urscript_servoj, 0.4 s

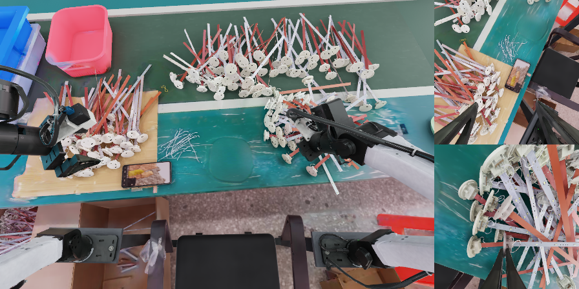R joints 25 89 56 -36 5 -13, 314 -264 68, 36 9 -93, 58 -80 15, 3. L joints -1 71 73 -76 27 55, 239 321 218, 25 -46 -85, -86 -50 1, 91. Camera 49 3 708, 37 1 -93, 2 -100 0
servoj([0.4396, 1.5553, 0.9755, -0.6237, 0.0823, -0.2212]) # right
rq_move(247) # right
servoj([-0.0188, 1.2334, 1.2808, -1.3297, 0.4733, 0.9586]) # left
rq_move(3) # left

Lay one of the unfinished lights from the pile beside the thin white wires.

servoj([0.4912, 1.5264, 1.3476, -1.0435, 0.0907, -0.1755]) # right
rq_move(255) # right
rq_move(0) # left
